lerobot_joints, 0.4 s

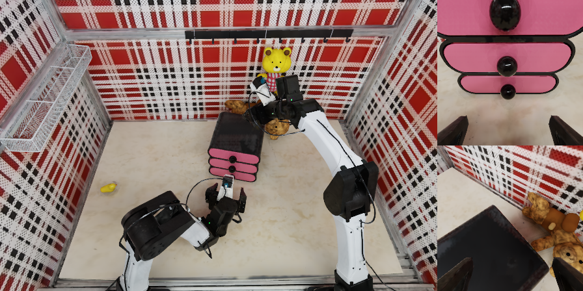R joints 18 125 127 -40 -16 -11, 560 -77 260, 63 48 -61, 60 -80 -1, 85. L joints -52 112 38 53 -37 -12, 348 20 72, 93 -22 -30, -23 -97 -1, 86. Camera -124 61 896, 63 -1 -77, -1 -100 0
{"right_j1.pos": 17.9, "right_j2.pos": 125.2, "right_j3.pos": 127.1, "right_j4.pos": -39.9, "right_j5.pos": -16.1, "right_j6.pos": -11.4, "right_grip.pos": 98, "left_j1.pos": -52.3, "left_j2.pos": 112.1, "left_j3.pos": 37.8, "left_j4.pos": 52.9, "left_j5.pos": -37.1, "left_j6.pos": -12.5, "left_grip.pos": 100}

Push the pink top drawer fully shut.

{"done": true}
